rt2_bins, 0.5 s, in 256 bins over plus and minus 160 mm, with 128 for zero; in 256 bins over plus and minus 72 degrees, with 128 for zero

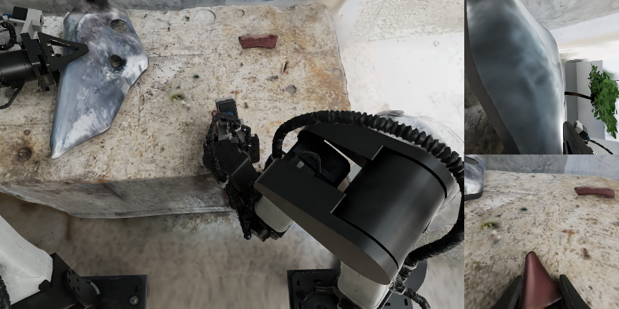R 320 -18 12, 89 17 -42, 19 -98 -1, 38. L 441 252 86, 43 -86 -28, -3 -33 94, 38. Camera 40 -20 617, 34 -2 -94, -3 -100 1

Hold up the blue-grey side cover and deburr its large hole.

0 128 128 128 128 128 128 255 128 91 158 128 128 128 187
